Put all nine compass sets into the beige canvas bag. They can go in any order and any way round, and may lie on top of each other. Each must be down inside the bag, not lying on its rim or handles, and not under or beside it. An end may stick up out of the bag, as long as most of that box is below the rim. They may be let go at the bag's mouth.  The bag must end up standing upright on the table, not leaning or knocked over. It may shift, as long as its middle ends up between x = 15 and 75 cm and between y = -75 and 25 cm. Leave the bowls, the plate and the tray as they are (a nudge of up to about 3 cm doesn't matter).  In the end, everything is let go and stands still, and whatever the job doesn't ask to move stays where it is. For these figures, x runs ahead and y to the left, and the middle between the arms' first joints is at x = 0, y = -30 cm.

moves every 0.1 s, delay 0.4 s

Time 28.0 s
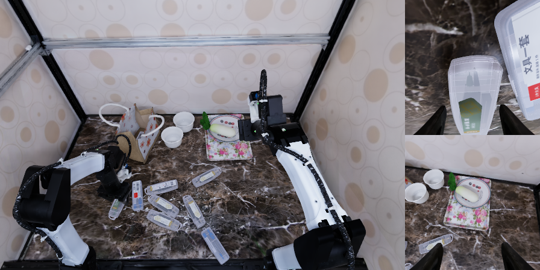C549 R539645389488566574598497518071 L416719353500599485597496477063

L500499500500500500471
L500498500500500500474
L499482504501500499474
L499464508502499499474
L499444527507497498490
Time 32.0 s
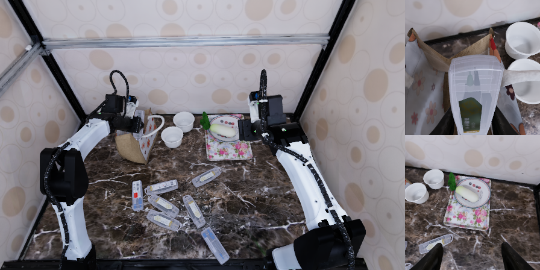C549 R539645389488566574598497518071 L428686430521574564597494475042

L499503500
L499503500
L499503500
L499502500
L499502501
L499502501
L499503501
L499505500
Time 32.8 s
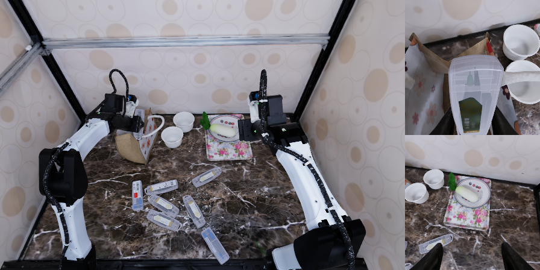C549 R539645389488566574598497518071 L428686430521574564597494475042

L499505500
L499504500500500500519
L499504500500500500519
L498487495499500500517
L498470489
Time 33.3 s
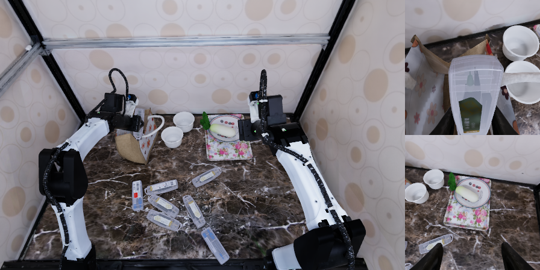C549 R539645389488566574598497518071 L428685430521574564597494475042

L505458473497501500500
L512451458495502499500
L526453437491505500513
L537456426488507500513
L552474422485511502507
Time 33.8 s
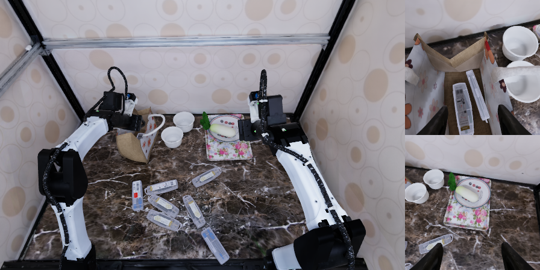C549 R539645389488566574598497518071 L428682430521575563597494475059

L556493422482513505500
L558516430481515509500
L558529438481516512500
L558538450484518514500
L558547461486520515500
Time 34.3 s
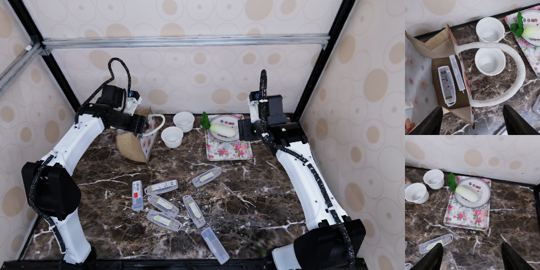C549 R539645389488566574598497518071 L442668407527582551593491464072

L558554471489520515500
L558555476491521514500
L558551479495522512500
L559548481498522511500
L554545482501521509500
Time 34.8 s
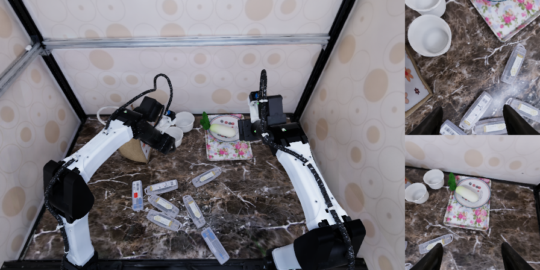C549 R539645389488566574598497518071 L470682389527592527580493441072

L552541484502519507500
L539531488503515506500
L530523493504511504500
L514511497503507503500
L505505499503503503500
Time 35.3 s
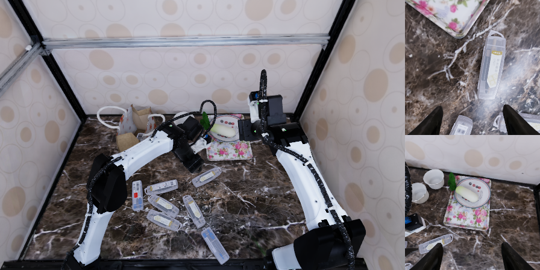C549 R539645389488566574598497518071 L494703381523596514560497420072

L501501499502501503500
L499502498501501503500
L499502497501501503500
L498504496500501503500
L498504496500500503500
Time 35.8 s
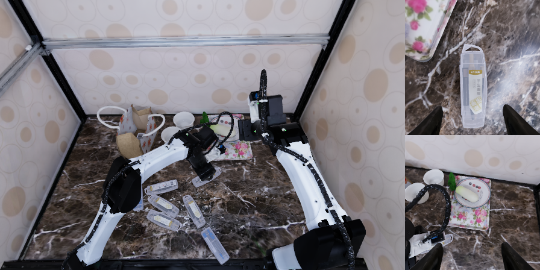C549 R539645389488566574598497518071 L502708381523596515553500415072

L499504495
L499504495
L498504496
L497504497
L497503498
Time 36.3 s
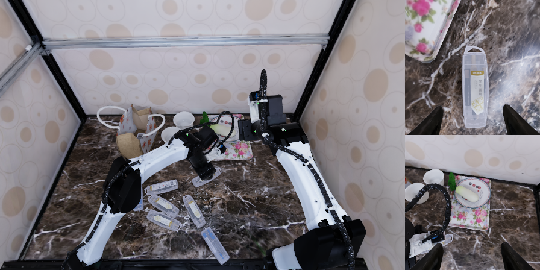C549 R539645389488566574598497518071 L502707381523596516552502415072

L497503499
L497503499
L498502499
L498502500
hold
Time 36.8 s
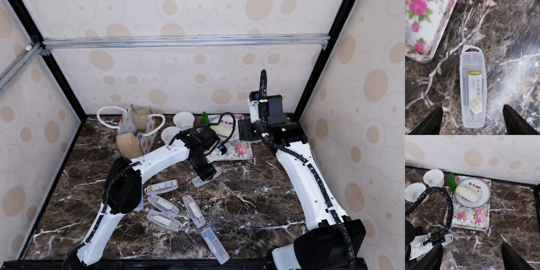C549 R539645389488566574598497518071 L502708380522596516552502415072

hold
hold
hold
L502510501
L504522502
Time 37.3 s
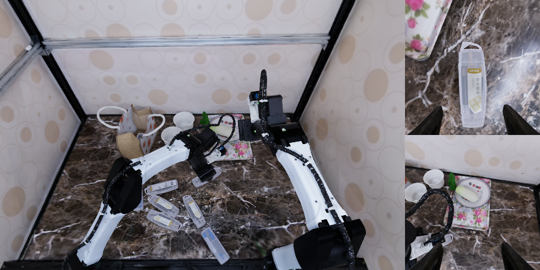C549 R539645389488566574598497518071 L501709379521597515552502415072

L505527503
L506528505
L506520506
L507512506503501497500
L507505506503501497490
L507503506503501497490
L506501505502501498494
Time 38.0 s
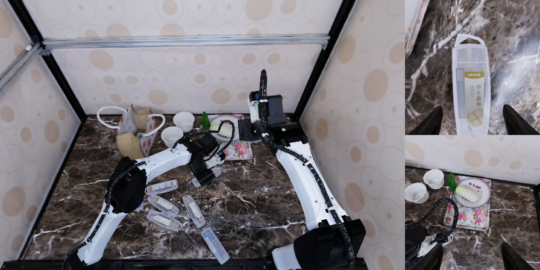C549 R539645389488566574598497518071 L501719379519597513552501415072

L504501504
L503501503
L503499503
L503499503
L503499503
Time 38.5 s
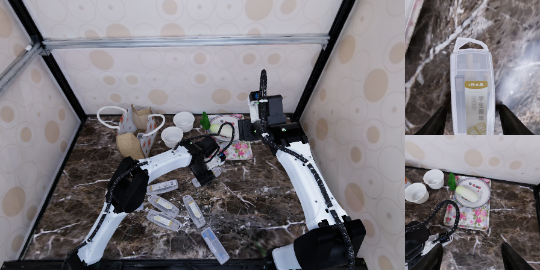C549 R539645389488566574598497518071 L502720380520597514552502415063

L503499503
L503499503
L503499502
L502499502
L502499501
L501499501
hold
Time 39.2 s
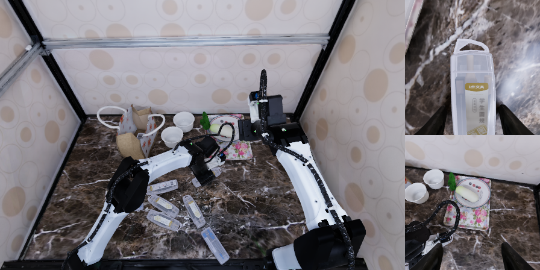C549 R539645389488566574598497518071 L502720380520597515552502415063

L501499500500500500460
L500499500500500500460
L500499500500500500472
L500499499500500500474
L496481500500499500474
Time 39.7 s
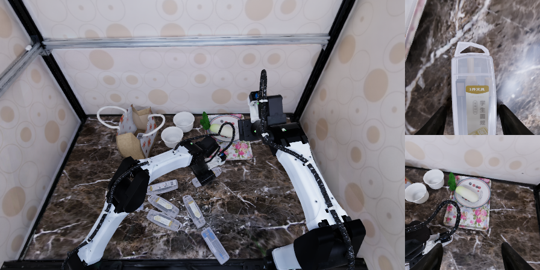C549 R539645389488566574598497518071 L503720381521597515552502415044

L493464501501498499474
L479442507503495497490
L468422513506491495490
L454406521510487492490
L445401525513484490490
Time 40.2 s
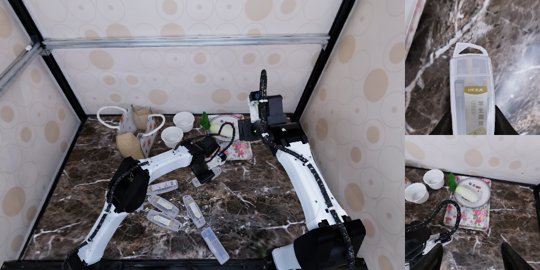C549 R539645389488566574598497518071 L502719380520597514552502414042

L440410524514482490490
L440421523514482490490
L441429523516481489490
L442430527518480488490
L440430533520479486490
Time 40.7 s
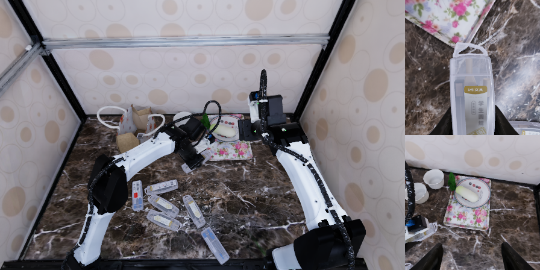C549 R539645389488566574598497518071 L488692389526592528563506423042

L440430540523478485490
L437442547523477485490
L436452552522477485490
L438464558522478485490
L440471562523478485490
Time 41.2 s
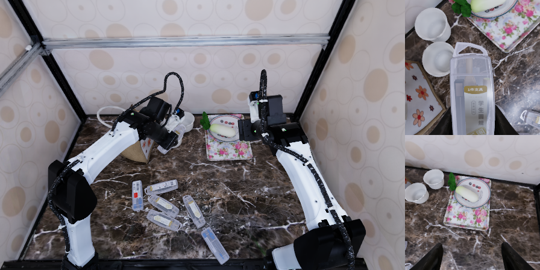C549 R539645389488566574598497518071 L464670400526583550581510442042

L448479561523481485490
L454487560523483485490
L462497552521487487490
L467502545520490488490
L478506526518494490490
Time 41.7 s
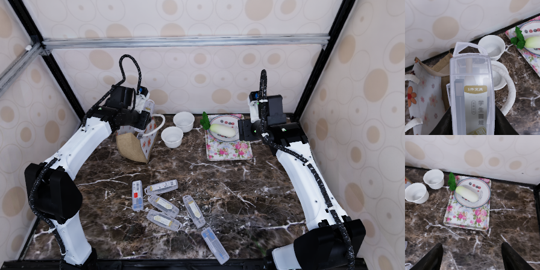C549 R539645389488566574598497518071 L437662422517566573595508471042

L486509511516496492490
L494511498513499493490
L498506492512500494490
L498493494514500495490
L497483496514500496490
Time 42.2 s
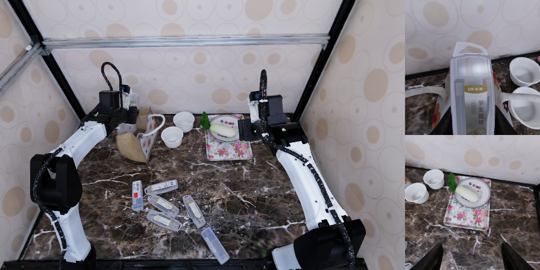C549 R539645389488566574598497518071 L424675435510556582599502486042

L497476497512500497490
L497478498509500497490
L497479498507500497490
L497480497506500498490
L497480497506500498490
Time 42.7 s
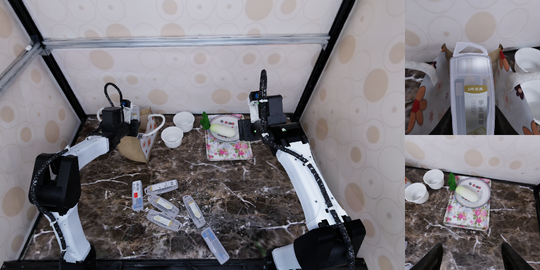C549 R539645389488566574598497518071 L424684432512552585599500486042

L496480497506500498490
L497481498506500498490
L499482501505500498490
L501485502505500498490
L502491502503500499490
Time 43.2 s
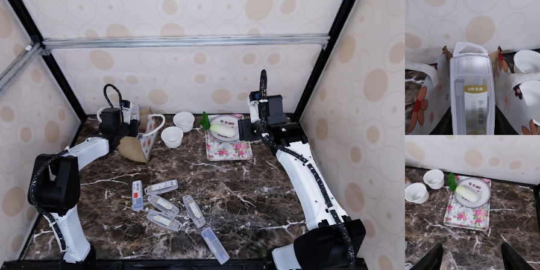C549 R539645389488566574598497518071 L423684431512550586599500486042

L502496501
hold
hold
hold
L501500500500500500519
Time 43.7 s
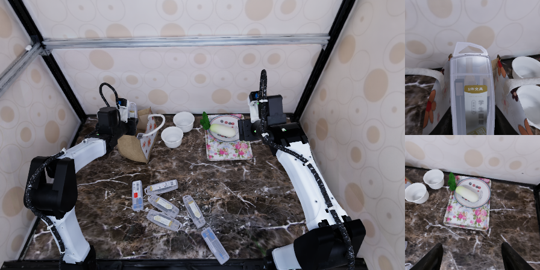C549 R539645389488566574598497518071 L423679432513546588599499486042

L500500500500500500519
L500483500500500500517
L500469499
L507463487494503504500
L513464476490505508500
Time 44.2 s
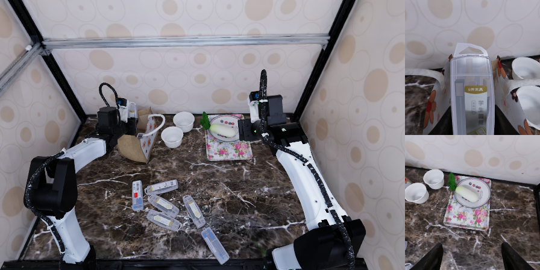C549 R539645389488566574598497518071 L423679432513545588599498487059

L524482452481511516512
L535502435473516523512
L542525424467522530507
L541539420464525535500
L537554422462527539500
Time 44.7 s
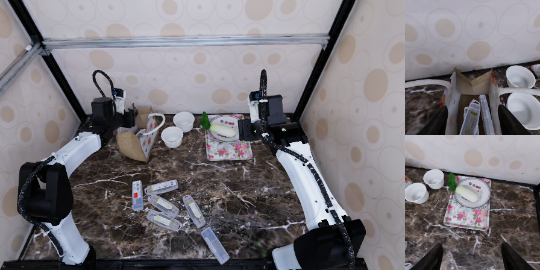C549 R539645389488566574598497518071 L425662427515546588599501483065

L532563425461529541500
L525572432460530541500
L519583437458530542500
L513590438457530542500
L510587438457531541500
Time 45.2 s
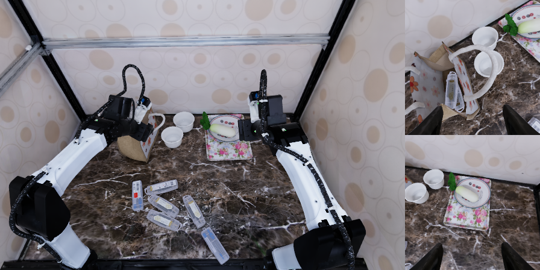C549 R539645389488566574598497518071 L447666401518575564583523449071

L506575441460530538500
L503565445463529535500
L496550453469524529500
L492538460474519525500
L486523471481512519500
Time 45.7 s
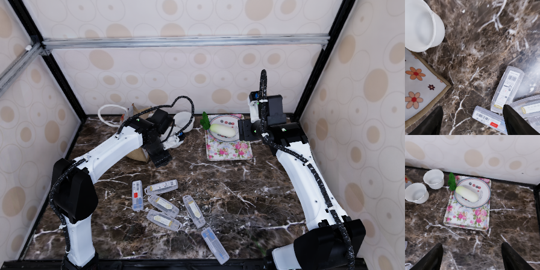C549 R539645389488566574598497518071 L460694383497597522545521413071

L484513479486507514500
L484508483489505511500
L485507484490504510500
L486507485491503510500
L486507486491503509500
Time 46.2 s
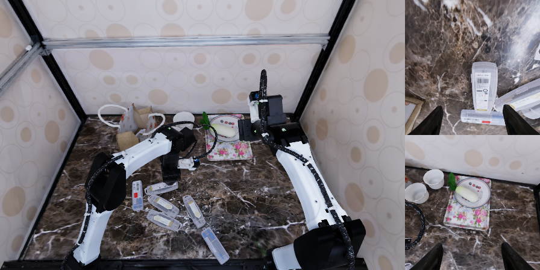C549 R539645389488566574598497518071 L463706374480598504523509403071

L488507487492502508500
L490506488493502507500
L493503491495501505500
L496500494497500503500
L499498497
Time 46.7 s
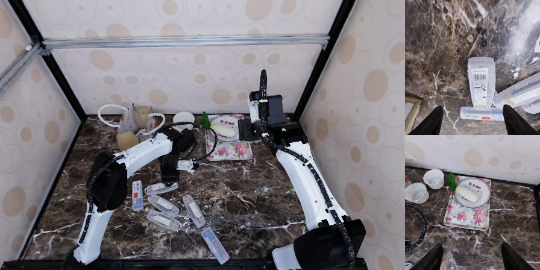C549 R539645389488566574598497518071 L461707372476597501520506402071

hold
hold
hold
hold
hold
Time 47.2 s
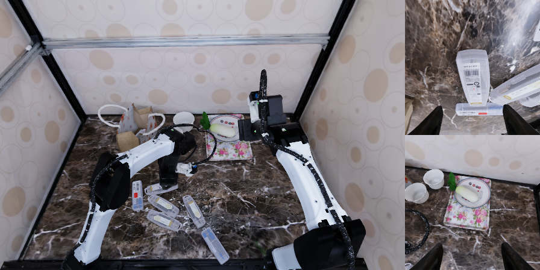C549 R539645389488566574598497518071 L459707370471596497519503402071

L500513499500496500500
L500524498500493500500
L500531497500493500500
L499534497500494500500
L501528499501495499500
L502521501501497498500
L502514502501497497491
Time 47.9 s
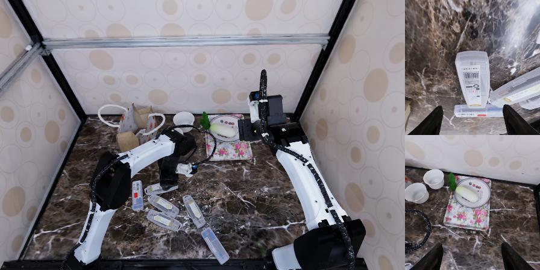C549 R539645389488566574598497518071 L458711369470595495522502402071

L501511501501498498491
L500509500500498499494
L500507499
L499506499
L499505499
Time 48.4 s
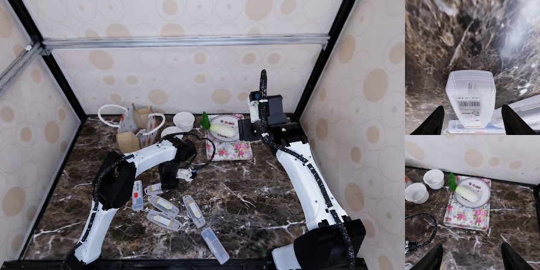C549 R539645389488566574598497518071 L458718369470595495524503403063

L500505500
L499504499
L499503499
L500502499
hold
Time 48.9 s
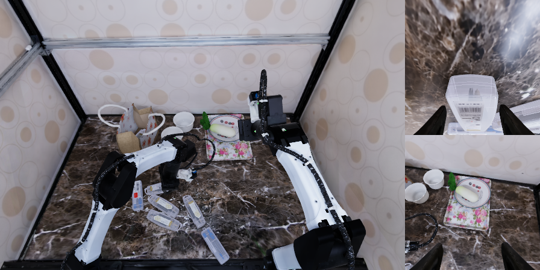C549 R539645389488566574598497518071 L458719369470595496525503403063

hold
hold
hold
L500500500500500500460
L500500500500500500460
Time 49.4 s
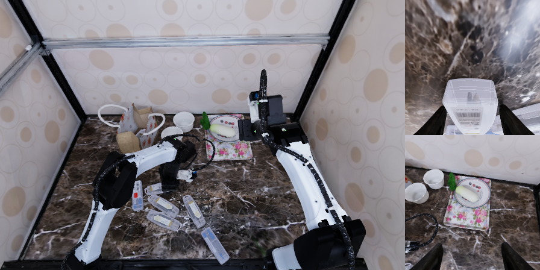C549 R539645389488566574598497518071 L459720369471595495526503403063

L500499500501500500471
L500499500501500500474
L500480503502499499474
L499462506503498498474
L492437518509492494490
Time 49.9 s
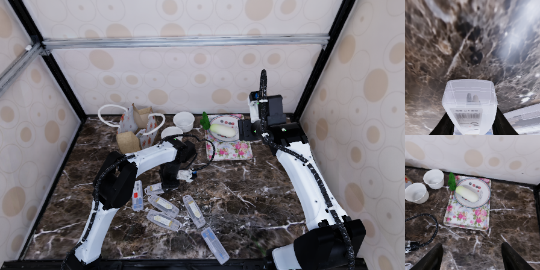C549 R539645389488566574598497518071 L459720369471595495526503403042

L485417529515486490490
L473404538521480487490
L467399543525477485490
L465403544527476484490
L466410544528475484490
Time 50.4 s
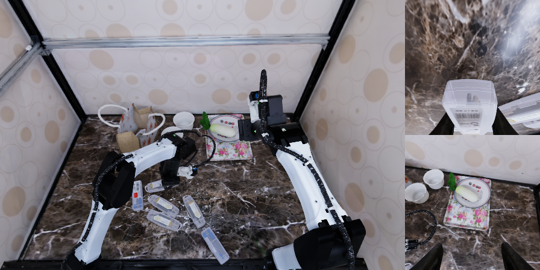C549 R539645389488566574598497518071 L459711373474597498531506405042

L466418549529474484490
L466422555531473483490
L465427563533471481490
L466429571535470479490
L470441579534469475490
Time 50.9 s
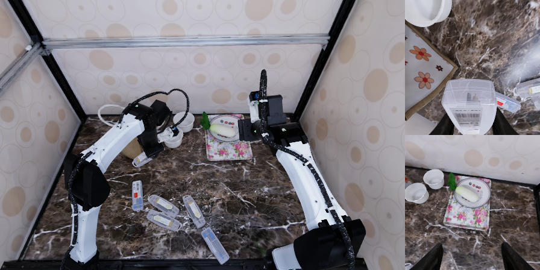C549 R539645389488566574598497518071 L446680392490597523562524425042

L475455586532469472490
L481482581525473472490
L486497575520476472490
L492509554512483478490
L497511541508487484490
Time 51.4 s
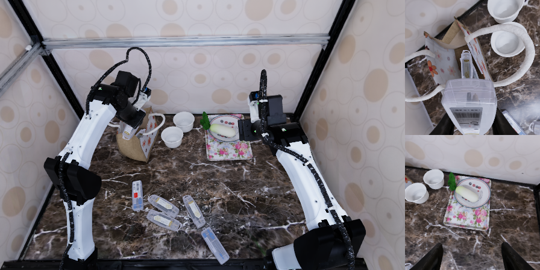C549 R539645389488566574598497518071 L431659417497584553590525465042

L500519523503493490490
L501528513500496495490
L500532506501498497490
L498524506506498498490
L498501510512499498490
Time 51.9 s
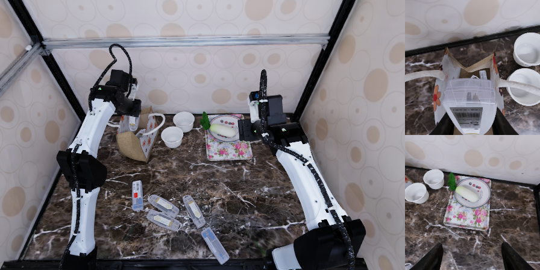C549 R539645389488566574598497518071 L427672435502583556599505489042

L499477518519499497490
L499465520519499497490
L499471516514499498490
L499469516513499498490
L498471513511499499490
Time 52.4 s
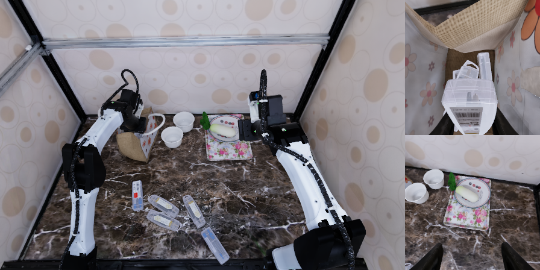C549 R539645389488566574598497518071 L427695431501589546599504490042

L498472512510500499490
L498472511510500499490
L498473510509500499490
L498476508508500499490
L498482505506500500490
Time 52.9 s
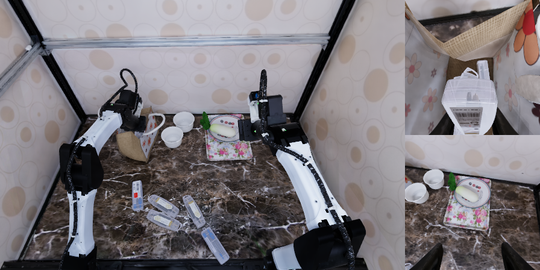C549 R539645389488566574598497518071 L428694433502587550600503491042

L499491502
hold
L500506498
L500507498
L500505499
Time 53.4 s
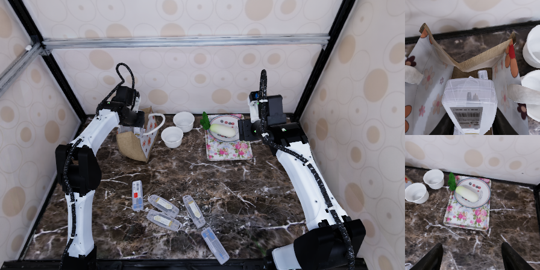C549 R539645389488566574598497518071 L427686436503581558600502491042

L500505499
L500505499
L500505499
L501505499
L501505499
L501505499
L501504499498500500519
L501503499498500500519
L500486495499500500517
L500468491
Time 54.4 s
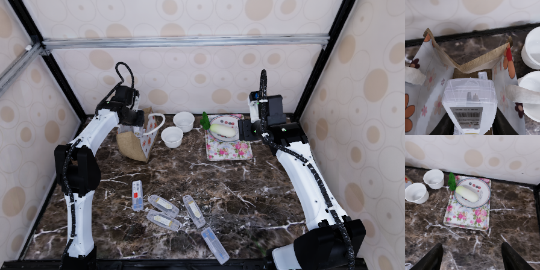C549 R539645389488566574598497518071 L427687436503581558600503491042

L500460474496498495500
L501458456493496492500
L502466431487493486513
L504470415484491482513
L506489408479488481507
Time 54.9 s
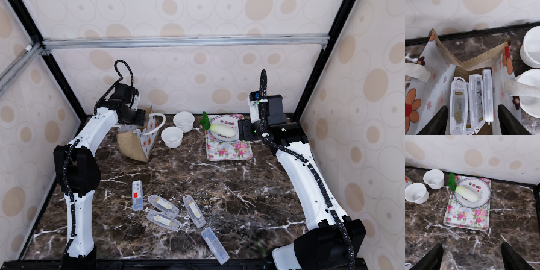C549 R539645389488566574598497518071 L427682434503582557600503491059

L506507410476486482500
L504533416471483486500
L503549421468481490500
L503557426468481496500
L503558429468483500500
